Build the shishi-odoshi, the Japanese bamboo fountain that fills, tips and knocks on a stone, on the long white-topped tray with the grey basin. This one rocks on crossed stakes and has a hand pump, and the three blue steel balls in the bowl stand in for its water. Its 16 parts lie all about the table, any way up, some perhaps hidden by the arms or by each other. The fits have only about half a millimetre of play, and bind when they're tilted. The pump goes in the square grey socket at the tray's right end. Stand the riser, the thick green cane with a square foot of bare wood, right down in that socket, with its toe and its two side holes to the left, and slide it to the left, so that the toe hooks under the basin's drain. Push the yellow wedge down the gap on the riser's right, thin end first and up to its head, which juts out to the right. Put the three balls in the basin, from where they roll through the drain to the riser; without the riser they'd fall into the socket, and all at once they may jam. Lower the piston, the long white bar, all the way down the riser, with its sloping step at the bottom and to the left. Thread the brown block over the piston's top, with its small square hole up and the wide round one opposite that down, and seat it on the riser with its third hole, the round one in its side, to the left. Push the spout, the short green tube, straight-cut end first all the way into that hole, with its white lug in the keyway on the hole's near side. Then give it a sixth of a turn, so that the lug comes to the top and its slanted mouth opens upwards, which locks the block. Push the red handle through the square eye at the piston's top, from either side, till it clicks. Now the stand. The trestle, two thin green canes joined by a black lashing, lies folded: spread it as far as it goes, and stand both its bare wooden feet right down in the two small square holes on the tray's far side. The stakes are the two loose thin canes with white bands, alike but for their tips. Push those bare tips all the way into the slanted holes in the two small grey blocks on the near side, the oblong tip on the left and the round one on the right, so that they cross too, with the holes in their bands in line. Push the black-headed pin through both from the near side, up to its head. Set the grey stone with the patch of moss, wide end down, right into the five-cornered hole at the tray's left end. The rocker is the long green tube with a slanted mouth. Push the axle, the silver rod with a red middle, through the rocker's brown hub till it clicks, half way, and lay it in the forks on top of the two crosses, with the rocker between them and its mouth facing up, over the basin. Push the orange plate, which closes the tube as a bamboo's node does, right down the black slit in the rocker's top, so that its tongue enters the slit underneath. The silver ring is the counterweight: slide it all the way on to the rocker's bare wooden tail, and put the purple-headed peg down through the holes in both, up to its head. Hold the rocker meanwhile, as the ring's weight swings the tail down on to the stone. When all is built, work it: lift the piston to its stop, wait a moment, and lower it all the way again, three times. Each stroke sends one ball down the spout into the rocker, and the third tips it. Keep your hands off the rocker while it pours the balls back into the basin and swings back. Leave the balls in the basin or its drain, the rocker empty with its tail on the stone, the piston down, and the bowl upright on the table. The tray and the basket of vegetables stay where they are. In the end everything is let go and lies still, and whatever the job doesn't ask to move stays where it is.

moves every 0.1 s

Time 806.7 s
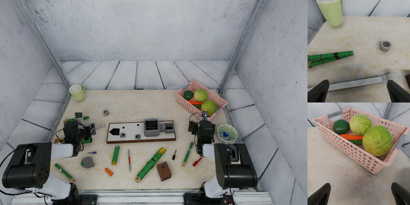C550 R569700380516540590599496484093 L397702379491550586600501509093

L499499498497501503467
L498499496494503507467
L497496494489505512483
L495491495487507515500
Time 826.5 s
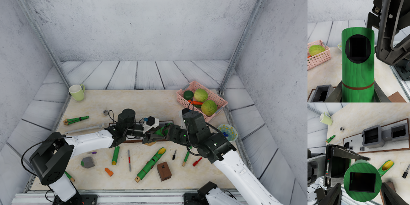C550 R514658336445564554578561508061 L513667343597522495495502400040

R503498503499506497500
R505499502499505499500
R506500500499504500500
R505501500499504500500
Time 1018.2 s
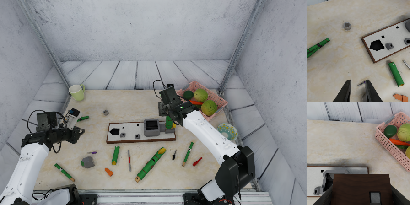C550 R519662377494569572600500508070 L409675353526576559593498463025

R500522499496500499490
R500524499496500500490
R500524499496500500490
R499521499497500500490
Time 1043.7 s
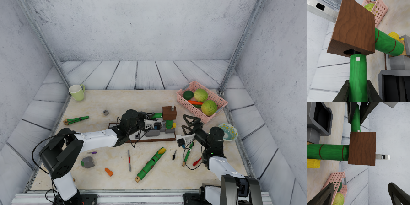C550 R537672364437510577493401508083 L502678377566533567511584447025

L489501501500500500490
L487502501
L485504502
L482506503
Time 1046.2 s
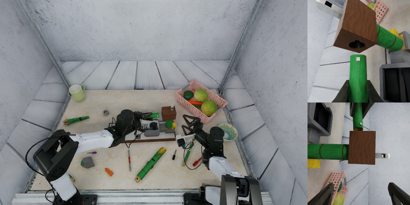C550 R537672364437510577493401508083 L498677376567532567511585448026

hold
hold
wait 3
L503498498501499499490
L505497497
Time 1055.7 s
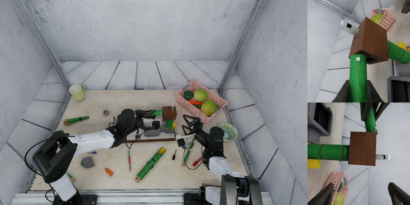C550 R537672364437510577493401508083 L502669374570524567517586452026

L481535505494493509490
L481543505492493511490
L481548505491493512490
L481547505491493512490
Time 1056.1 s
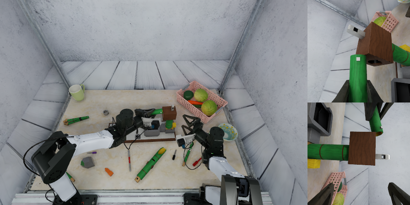C550 R537672364437510577493401508083 L502667374571520567519587454026

L483545504491493512490
L485538505492493511490
L488531505493494509490
L491525504494496507490
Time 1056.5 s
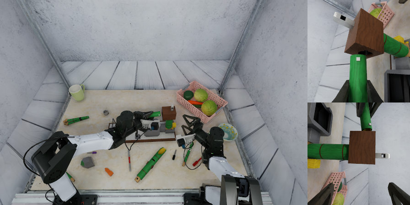C550 R537672364437510577493401508083 L499673374567527570516586452026

L494520502495498505490
L497514501497499503490
L500506500
L501500499
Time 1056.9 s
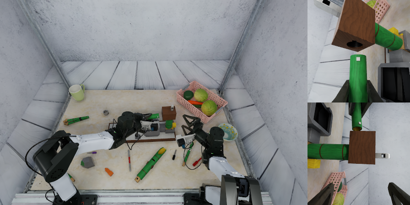C550 R537672364437510577493401508083 L498678375564532570513585449026

L502497499
L502497499
L502497499
L502497499
L502497499
L502497499
L501497500
L501497500
L501498500
hold
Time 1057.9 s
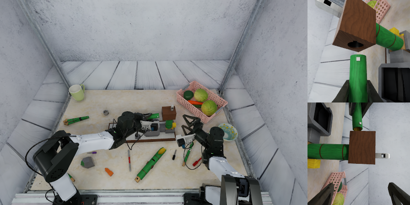C550 R537672364437510577493401508083 L498677375564532570514585449026

hold
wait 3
L502499500500502500490
L505498501
L507497501500504499490
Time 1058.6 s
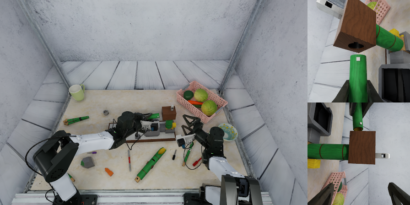C550 R537672364437510577493401508083 L498677375565531569514585449026

L509496502501504498490
L508494503501504498490
L507491504502502498490
L505489504502501498490
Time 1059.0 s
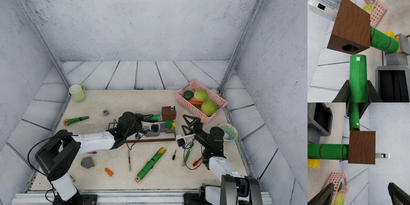C550 R537672364437510577493401508083 L499679374567532567512584447026

L504488505502501498490
L505489504
L507489504
L507492503
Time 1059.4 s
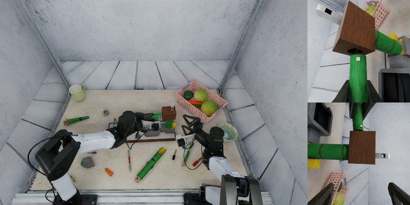C550 R537672364437510577493401508083 L500677375568530567513585449026

L508496502
L507498501
L507497501
L506496500
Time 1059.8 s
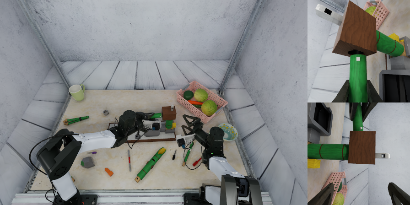C550 R537672364437510577493401508083 L501677375568530567513585449026

L506496500
L505497500
L504497500
L504497500501500500490
L505497500
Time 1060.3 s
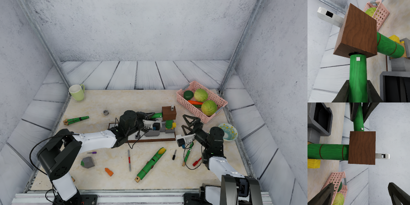C550 R537672364437510577493401508083 L502676375568530567513585449026

L504497500
L503498499
hold
hold
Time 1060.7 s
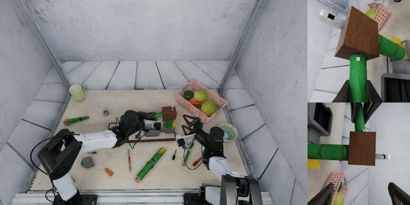C550 R537672364437510577493401508083 L503676375568529567513585450026

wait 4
L499501500499499501490
L497501501
L495502502499496501490
L493502502500495501490
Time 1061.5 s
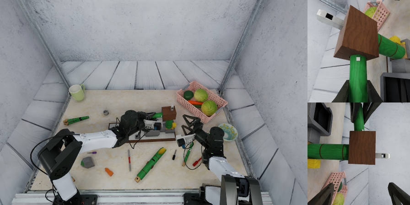C550 R537672364437510577493401508083 L503676375567530568513585449026

L493501501500495501490
L493501500499495501490
L490501500499496501490
L488501499499498500490
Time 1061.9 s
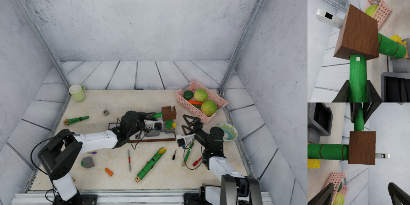C550 R537672364437510577493401508083 L503676375566530569514586450026

L486501498
L484502498499500500490
L482502497
L482501498
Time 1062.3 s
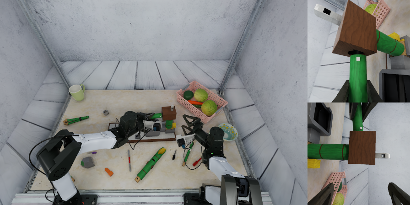C550 R537672364437510577493401508083 L501678375565531569513585449026

L486499498
L490494498
L491492498
L491493498
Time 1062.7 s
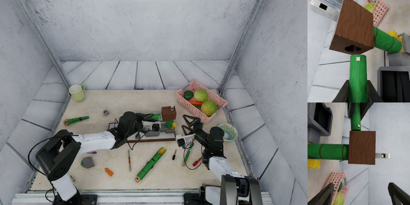C550 R537672364437510577493401508083 L499678375565532569513585449026

L491493499
L493494500
L496496500
hold
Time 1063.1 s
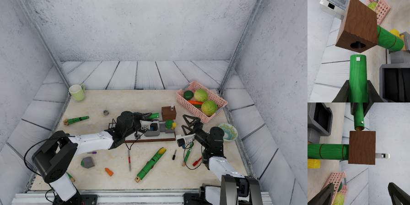C550 R537672364437510577493401508083 L498676375565531569514585449026

hold
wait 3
L503498501
L507498501501500498490
L509498501
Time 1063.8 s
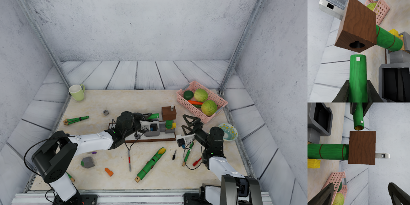C550 R537672364437510577493401508083 L497677374565531569513585449026

L512498501501499497490
L510500502
L509502502
L508504503
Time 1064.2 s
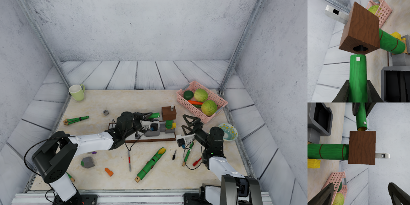C550 R537672364437510577493401508083 L498675374566528570515586451026

L508505504
L509505504
L511505504
L512504504
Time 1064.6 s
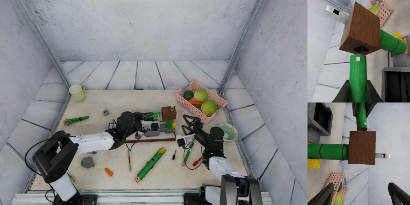C550 R537672364437510577493401508083 L499675374566528570515586451026

L512504503
L511505503
L509506503497498500490
L508507503497498501490
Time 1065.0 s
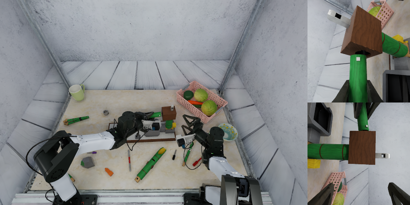C550 R537672364437510577493401508083 L500674375566527570516586452026

L508508503497498501490
L508509502497499501490
L508510502497499501490
L506509501
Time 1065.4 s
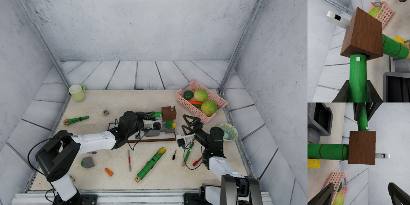C550 R537672364437510577493401508083 L501674375566527570516586452026

L504507501
L504506501
L504506501
L504505501
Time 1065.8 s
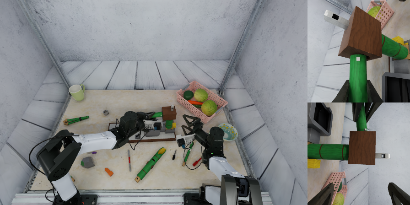C550 R537672364437510577493401508083 L502675375565528570516586451026

L502504500
L501502500
hold
hold
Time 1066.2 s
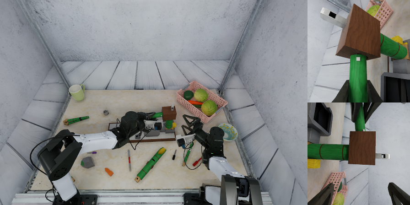C550 R537672364437510577493401508083 L502676375565529570516585450026

hold
L494501499
L487502499
L488502499
L487502497
L487499498
L487499498
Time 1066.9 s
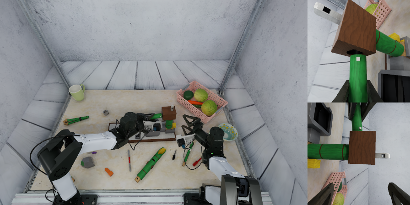C550 R537672364437510577493401508083 L501678375565531570515584449026

L490497498
L493493498
L495492498
L498492498
L500491499
L503491499
L504491501
L505490501
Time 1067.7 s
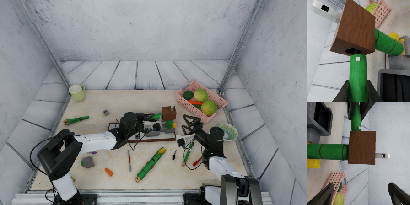C550 R537672364437510577493401508083 L501677375565530570516585449026

L505493501
L503497501
hold
hold
